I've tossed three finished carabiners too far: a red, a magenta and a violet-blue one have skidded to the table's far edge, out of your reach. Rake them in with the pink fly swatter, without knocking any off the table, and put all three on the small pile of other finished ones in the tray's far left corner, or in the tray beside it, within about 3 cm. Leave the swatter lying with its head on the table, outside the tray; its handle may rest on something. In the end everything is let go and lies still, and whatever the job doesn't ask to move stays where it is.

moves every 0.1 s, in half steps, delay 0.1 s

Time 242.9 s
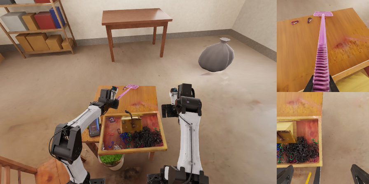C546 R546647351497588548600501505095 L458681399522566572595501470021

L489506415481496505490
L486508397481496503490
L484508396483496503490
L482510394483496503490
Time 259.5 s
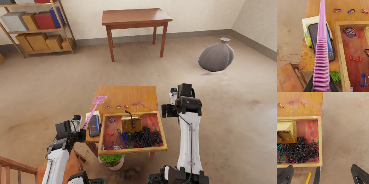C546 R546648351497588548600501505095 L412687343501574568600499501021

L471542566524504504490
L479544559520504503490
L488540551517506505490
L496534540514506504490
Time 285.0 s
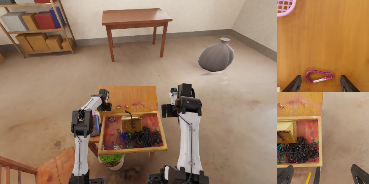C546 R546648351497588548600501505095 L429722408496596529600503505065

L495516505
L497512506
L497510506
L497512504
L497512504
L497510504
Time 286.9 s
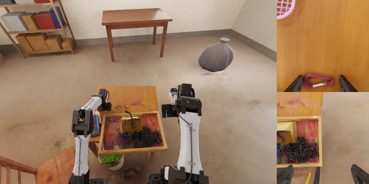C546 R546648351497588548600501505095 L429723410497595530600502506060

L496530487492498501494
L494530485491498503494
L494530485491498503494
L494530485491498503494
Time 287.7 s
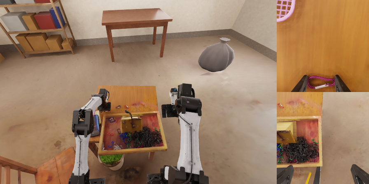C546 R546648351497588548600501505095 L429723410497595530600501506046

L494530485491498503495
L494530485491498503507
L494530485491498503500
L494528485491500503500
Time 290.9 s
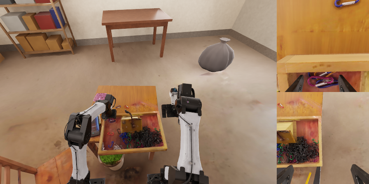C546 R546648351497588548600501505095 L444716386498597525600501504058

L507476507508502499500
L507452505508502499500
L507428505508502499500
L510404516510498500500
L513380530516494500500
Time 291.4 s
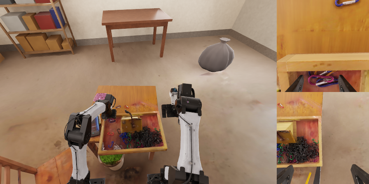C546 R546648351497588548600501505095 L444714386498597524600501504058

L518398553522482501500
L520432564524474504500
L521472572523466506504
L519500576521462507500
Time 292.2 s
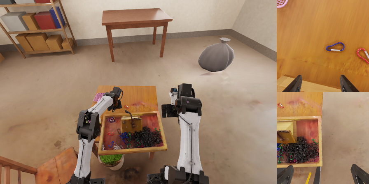C546 R546648351497588548600501505095 L450709407484591538595504531064

L504486551521474507500
L501494533516484504500
L502494525514490504500
L505494521512494502500
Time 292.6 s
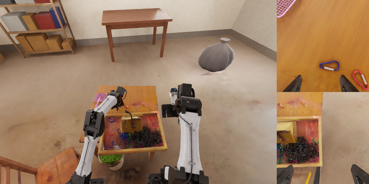C546 R546648351497588548600501505095 L451713415476587542591505542064

L507496523512496502500
L509494522510498502500
L509484522512498502500
L511478522512500500500
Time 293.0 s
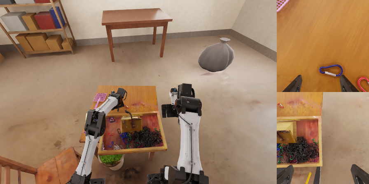C546 R546648351497588548600501505095 L450718416474587541590506544064

L511476522512500500500
L511478522512500500500
L511484520510500500500
L509482518510500502500
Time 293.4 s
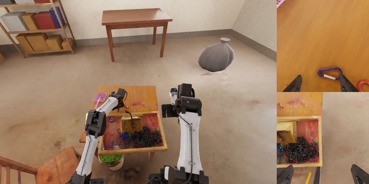C546 R546648351497588548600501505095 L450720416474587542590505544064

L509474518512500500500
L509468518512500500500
L509466518512500500500
L508466513510500502500
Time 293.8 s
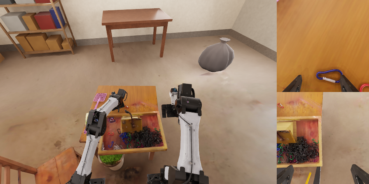C546 R546648351497588548600501505095 L450721417474587542590505544064

L508468513510500502500
L508468513510500502500
L508468513510500502500
L508468513510500502500
L510468514510502502500
L510470512508502499500
L507474509508502499500
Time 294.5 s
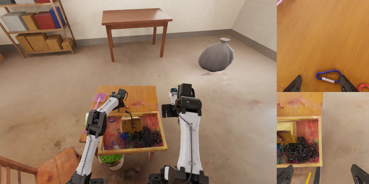C546 R546648351497588548600501505095 L451720418474586543589505544064

L503476509506500499500
L503476509
L503476507
L501478504
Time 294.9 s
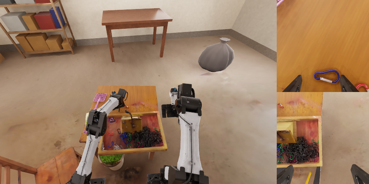C546 R546648351497588548600501505095 L451720418474586544590504544064

L501480504
L502482502
L502482502
L502482502
L502482502
L502482502
L502482502
L502482502
L502484502
L502486500
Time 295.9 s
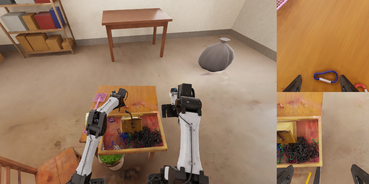C546 R546648351497588548600501505095 L451719419474585545589504544064

L500488500
L500488500
L502494500
L504500503
L504506503
L506510503
L505516505
L505520505
L504520503
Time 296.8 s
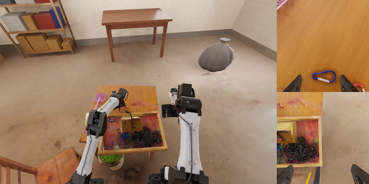C546 R546648351497588548600501505095 L452718419474585546590503544064

L502520502
L500522500
L500522500
L500522500
L500522498
L500522498
L500522498
L500522498
L500522498
L498522498
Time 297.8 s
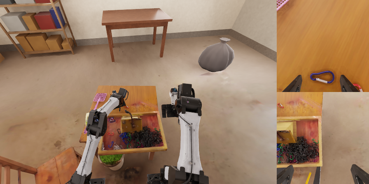C546 R546648351497588548600501505095 L453718420474584547590502545064

L499522496
L499518496
L499516496
L499516496
L499516496
L499516496
L499516496
L499516496
L499516496
L499514496
L499514496
L499514496
L499514496
L499516496
L497524493496502501500
L497530491493502503500
L496536489491502503500
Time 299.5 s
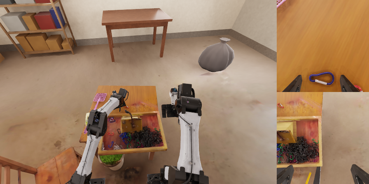C546 R546648351497588548600501505095 L453719420474584547590502544064

L496538487491502503500
L496532487491502503500
L496530487491502503500
L496532487491502503500
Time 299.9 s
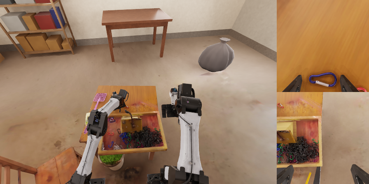C546 R546648351497588548600501505095 L453722419474585546590504544064

L496532487491502503500
L496530489491502503495
L496528489491502503495
L496528489491502503494
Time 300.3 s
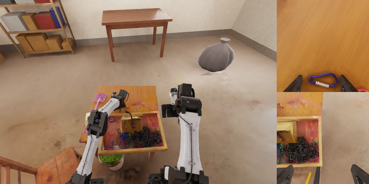C546 R546648351497588548600501505095 L453723419474585546590504544061

L496528487491502503494
L494528487491502503494
L494528487491502503494
L494528487491502503494
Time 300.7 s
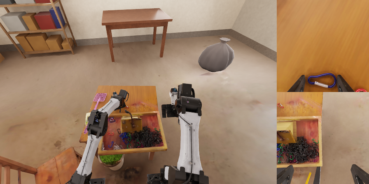C546 R546648351497588548600501505095 L453723419474585546590503544052

L494528487491502503494
L494528487491502503494
L494526485491502503494
L494526485491502503494
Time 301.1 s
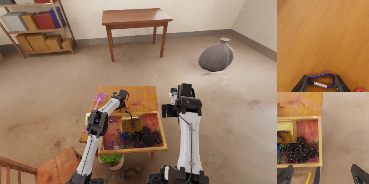C546 R546648351497588548600501505095 L453723420474585546590503544046

L494526485490502502495
L495526483490502502507
L495526483490502502500
L495526483490502502500
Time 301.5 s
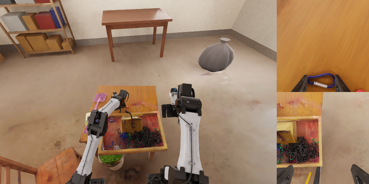C546 R546648351497588548600501505095 L453723420474584547589503545046

L495526483490502502500
L495526483490502502500
L495526483490502502500
L495526483490502502500
L495526483490502502500
L495526483490502502500
L493504477490502502500
L492480470490502502500
L490438458490502502500
L488392450490502500500
L485364439492506499500
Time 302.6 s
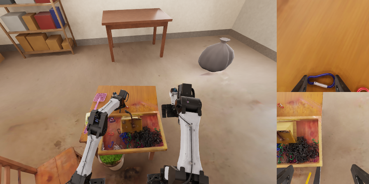C546 R546648351497588548600501505095 L452722417472586544589506544046

L489342444501510496500
L495364465507510493500
L498392459508520489500
L496428447504528488500
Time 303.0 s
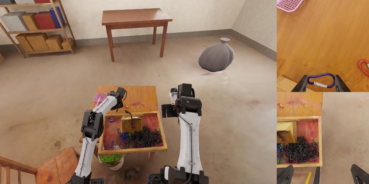C546 R546648351497588548600501505095 L450709408473588540591510541046

L493448426500538486500
L495436439507542483500
L498426449513544480500
L503426456515546480500
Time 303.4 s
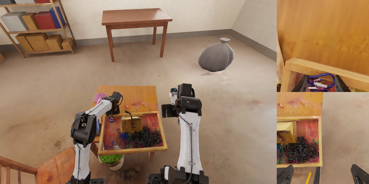C546 R546648351497588548600501505095 L446710391481592533596511525046

L507446469515542482500
L509466479515536484500
L514492500516524486500
L516508515516516488500
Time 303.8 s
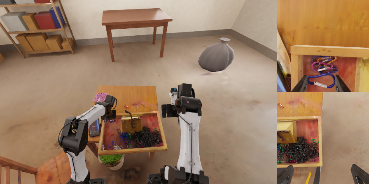C546 R546648351497588548600501505095 L444710381491594533599506508046

L516502527520510489500
L515498535522506489500
L513488534518504491514
L511480532516502490512
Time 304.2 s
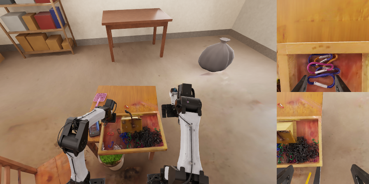C546 R546648351497588548600501505095 L445716379494594534600505504048

L510472530515502492507
L508470528513502492500
L508470524513502492500
L507472521511502494500
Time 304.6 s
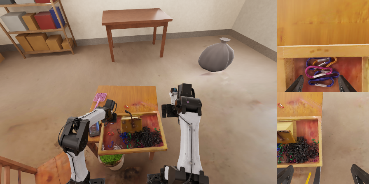C546 R546648351497588548600501505095 L445716381495593536600504503058

L507448521511502494500
L507426521511502494500
L509398532509504493500
L511372546511506492500
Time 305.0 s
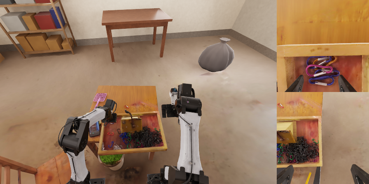C546 R546648351497588548600501505095 L445715380495594534600504503058

L514384569509512491500
L513418575501516492500
L514460579493522495505
L515486575486524496505
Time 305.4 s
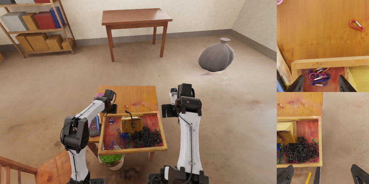C546 R546648351497588548600501505095 L447701393498592538600502499059

L520486570488526496505
L523476570492528497500
L540474557501532496500
L554478545509536495500
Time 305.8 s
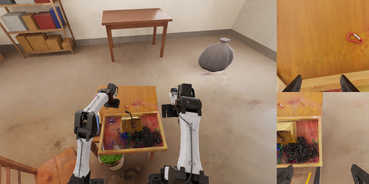C546 R546648351497588548600501505095 L449704406501595532599503488064

L573488527513542492500
L588486530522544489500
L603484540530548487500
L604486545533546485500
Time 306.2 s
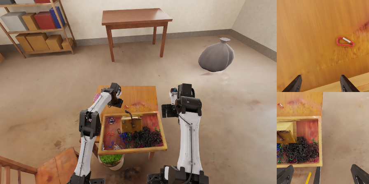C546 R546648351497588548600501505095 L457707409507594533596503471064

L576480542528534486500
L560488544526526486500
L546498542522520487500
L543504537518516487500
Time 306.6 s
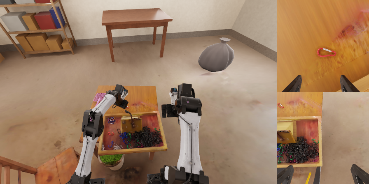C546 R546648351497588548600501505095 L467710412515591538590503457064

L535506534516512488500
L530500529514510488500
L528490527514508490500
L526486526514508490500
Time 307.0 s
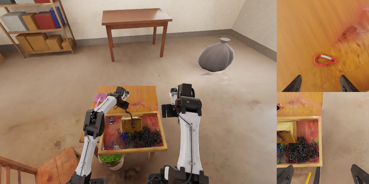C546 R546648351497588548600501505095 L469716415517590539589503454064

L525484524514506490500
L523484524512506490500
L523486522512506490500
L523486522511506492500
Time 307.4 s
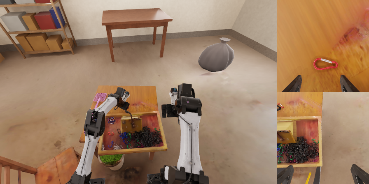C546 R546648351497588548600501505095 L469719416518590540588503453064

L523480522511506492500
L521474519511506492500
L522470518511506492500
L521466519512504490500
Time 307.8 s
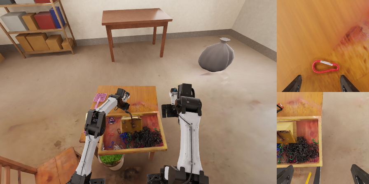C546 R546648351497588548600501505095 L469721416518590540588503453064

L521464519512504490500
L522466518512504490500
L522466518511504492500
L522466518511504492500
L520466517511504492500
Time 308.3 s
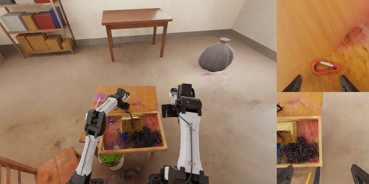C546 R546648351497588548600501505095 L470721416518590540588503453064

L520466517511504492500
L520466517511504492500
L518466517509504491500
L518466517509504491500
L518466515509504491500
L516466517509504491500
L516466517509504491500
L516466517509504491500
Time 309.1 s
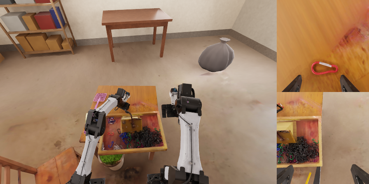C546 R546648351497588548600501505095 L470721416519590540588503452064

L516466517509504493500
L514468516511504494500
L514466516511504494500
L514468516509504493500
L514468514509502493500
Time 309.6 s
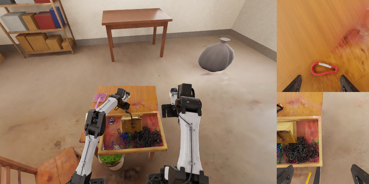C546 R546648351497588548600501505095 L470721417520589541588503452064

L514468514509502493500
L514468514509502493500
L514468514509502493500
L518472517511504494500
L522476518511506494500
L521480519511506494500
L522486518511506496500
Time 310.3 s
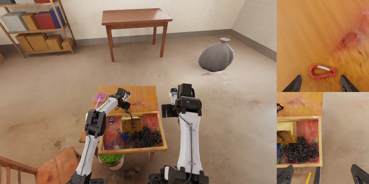C546 R546648351497588548600501505095 L472720418521588543587503452064

L521492519511506496500
L518494517509504497500
L512496512507504497500
L507496509
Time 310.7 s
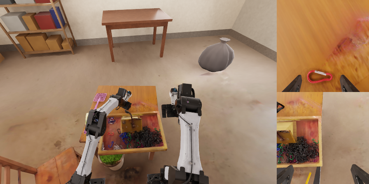C546 R546648351497588548600501505095 L474720419523586545587503450064

L504494511
L505494509
L503496507
L503496507
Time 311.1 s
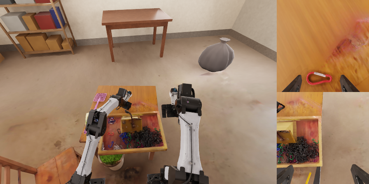C546 R546648351497588548600501505095 L474720419523586546587503450064

L503496507
L503496507
L503496507
L503496507
L503496507
L503496507
L503496507
L501494506
L501494506
L499494504
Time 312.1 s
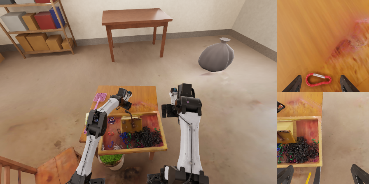C546 R546648351497588548600501505095 L475720420524586546586503449064

L499494504
L499494504
L497496504
L498496502
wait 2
L495514491496500501500
L493526483491500503500
L492536476489500504500
L488544472487498504500
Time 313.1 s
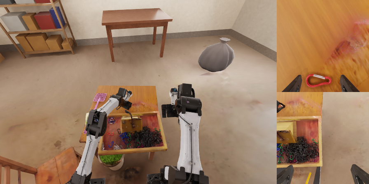C546 R546648351497588548600501505095 L475720420524585546586503449064

L488544472487498504500
L491530480491498503500
L494520489493498503500
L496508497498498502500
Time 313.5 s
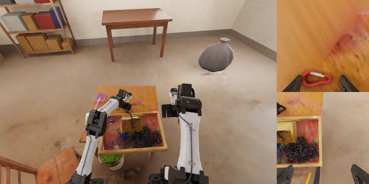C546 R546648351497588548600501505095 L475723418524587543586502449064

L499496506500498500500
L499496506
L497496504
L497500495
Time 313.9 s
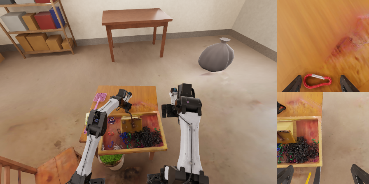C546 R546648351497588548600501505095 L475722419524586544586503449064

L495502495
L495502495
L495502495
L497502493
L497502493
L495502495
L495502495
L495502495
L497502495
L497502495
L497500495
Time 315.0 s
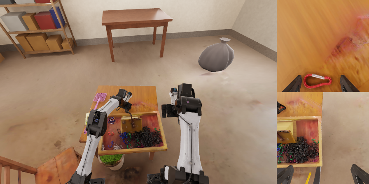C546 R546648351497588548600501505095 L475722419524586544586502449064

L496500497
hold
hold
hold
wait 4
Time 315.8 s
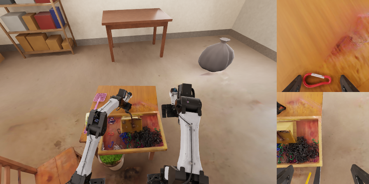C546 R546648351497588548600501505095 L475722419524587543586502449064

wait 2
L497512493498500502500
L496526487493500503500
L496526487493500503495
L496526487493500503495
L496524489493500503494
